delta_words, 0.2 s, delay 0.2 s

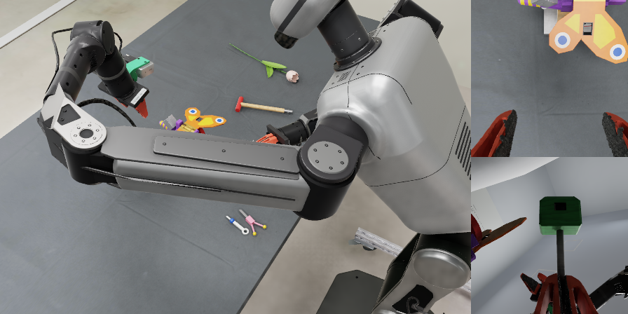R 40 840 796, -91 8 -41, 36 -36 -86, 4. L -237 707 792, 13 96 24, 82 3 -57, 54. Camera 983, 0 74 67, 100 0 0

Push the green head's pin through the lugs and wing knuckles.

R up 1 away 6 tipaway 12 ccw 6 tipleft 7 close 4 L right 0 tipaway 0 open 1
